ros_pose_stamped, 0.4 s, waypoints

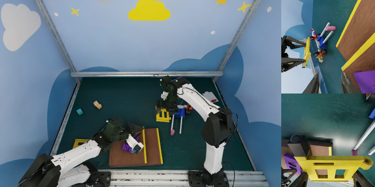R 316 -87 160, -7 24 -97, 3 -97 -24, 76. L 215 47 136, 37 -80 -47, -28 38 -88, 36. Camera -126 36 892, 63 1 -78, 0 -100 -1
right_pose: {position: {x: 0.3164, y: -0.0869, z: 0.1596}, orientation: {x: -0.992, y: -0.018, z: 0.035, w: 0.122}}
right_gripper: {position: 0.0762}
left_pose: {position: {x: 0.2152, y: 0.0466, z: 0.1362}, orientation: {x: -0.222, y: 0.827, z: -0.509, w: 0.088}}
left_gripper: {position: 0.0358}

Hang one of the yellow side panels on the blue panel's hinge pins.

right_pose: {position: {x: 0.3182, y: -0.0858, z: 0.1613}, orientation: {x: -0.992, y: -0.019, z: 0.031, w: 0.124}}
right_gripper: {position: 0.0361}
left_pose: {position: {x: 0.2378, y: 0.0194, z: 0.1555}, orientation: {x: -0.178, y: 0.750, z: -0.571, w: 0.281}}
left_gripper: {position: 0.0303}
